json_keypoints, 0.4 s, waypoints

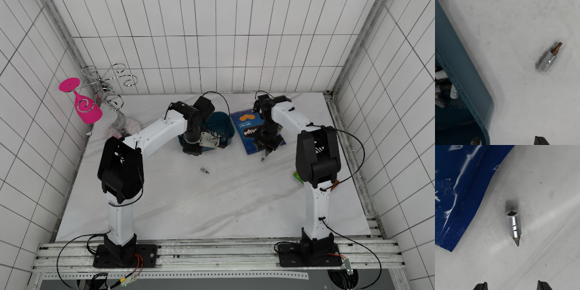R 372 -182 63, -7 4 -100, -61 -79 1, 33. L 354 75 111, 17 -5 -99, -98 12 -17, 35. Camera -175 -3 909, 57 0 -82, 0 -100 -1
{"right": {"points": [380.8, -187.6, 182.7, 388.3, -161.5, 62.8, 355.7, -203.3, 63.4]}, "left": {"points": [334.2, 80.6, 229.1, 327.2, 78.0, 106.2, 380.8, 71.6, 115.5]}}

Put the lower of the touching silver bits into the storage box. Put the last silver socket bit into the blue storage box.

{"right": {"points": [382.2, -190.8, 173.7, 394.6, -172.6, 52.8, 358.6, -211.2, 54.9]}, "left": {"points": [331.0, 50.2, 189.4, 310.6, 71.4, 69.9, 352.1, 35.5, 69.0]}}
